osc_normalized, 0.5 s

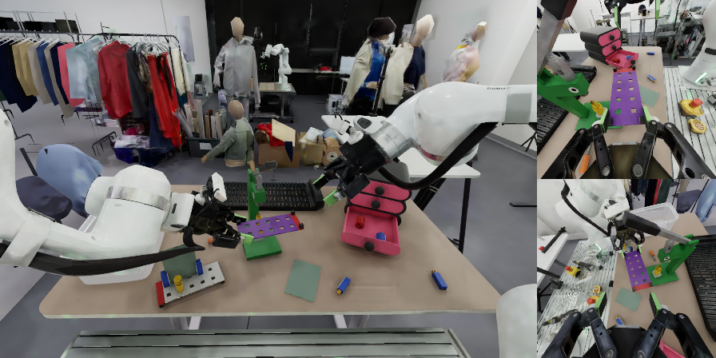R 373 -133 261, -14 74 -66, 99 6 -14, 84. L 363 48 156, 25 -84 -48, -96 -28 0, 71. Camera -118 11 589, 86 -3 -50, -2 -100 2

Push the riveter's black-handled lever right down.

[0.056, 0.298, 0.348, -0.399, 0.090, -0.404, -1.00, 0.136, 0.221, -0.127, -0.016, -0.002, 0.005, 0.27]
